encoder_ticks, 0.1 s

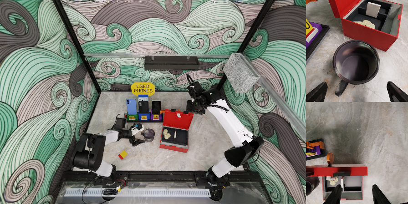R joints 26 95 105 -81 13 35, 333 -188 268, 39 -7 -92, -20 -98 -1, 47. L joints -8 88 31 -4 52 50, 257 130 63, 18 -83 -54, -97 -25 7, 93. Camera -120 60 894, 64 0 -77, 0 -100 1
2339,3131,3242,1128,2196,2445,47,1952,3050,2401,2001,2640,2621,93

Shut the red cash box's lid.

2384,3174,3284,1102,2207,2488,47,1984,2983,2422,1874,2651,2644,93
